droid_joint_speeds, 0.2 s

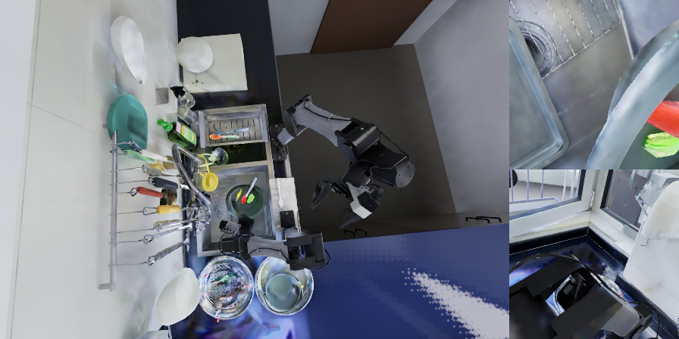R joints 123 96 135 -71 72 20, -36 123 517, 66 73 -19, 75 -62 22, 92. L joints 0 82 37 -40 35 15, 215 140 52, 6 -56 -83, -30 -80 52, 14. Camera 154 74 1065, -1 -16 -99, -100 9 0

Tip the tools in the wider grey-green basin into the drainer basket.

[0.00, 0.00, 0.00, 0.00, 0.00, 0.00, 0.01, 0.01, 0.00, 0.00, -0.03, 0.01, 0.03, 1.00]
